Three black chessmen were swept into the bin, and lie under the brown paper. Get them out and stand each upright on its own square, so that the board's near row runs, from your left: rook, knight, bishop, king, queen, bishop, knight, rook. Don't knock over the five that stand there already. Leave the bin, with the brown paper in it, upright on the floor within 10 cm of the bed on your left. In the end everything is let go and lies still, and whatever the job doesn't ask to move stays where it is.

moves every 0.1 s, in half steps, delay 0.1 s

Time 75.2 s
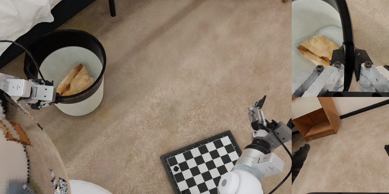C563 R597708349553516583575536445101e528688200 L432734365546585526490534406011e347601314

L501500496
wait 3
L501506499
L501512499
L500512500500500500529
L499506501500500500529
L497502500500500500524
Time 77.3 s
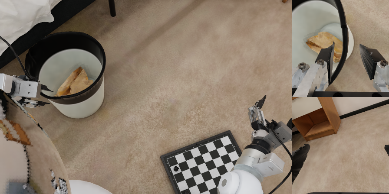C563 R597708349553516583575536445101e528688200 L425721363546585525492532406037e342595299

L526472609484454490500
L537484625481442485500
L537490625480432481500
L521532602479436490500
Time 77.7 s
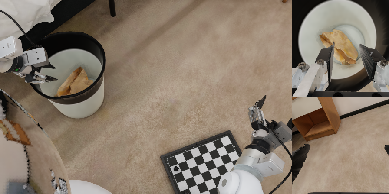C563 R597708349553516583575536445101e528688200 L429717383543585530530518406037e345600308

L510566576479446499500e548518608
L489608534472456517500e573502632
L468636505464464532500
L462638488464472534500
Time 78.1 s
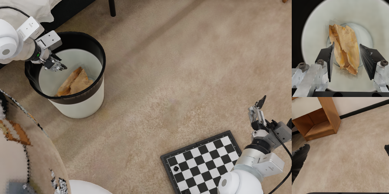C563 R597708349553516583575536445101e528688200 L429732395527592528565504424037e355605328

L456624494469476534500
L459600494475482531500
L462580496481488529500
L472554498486492520500
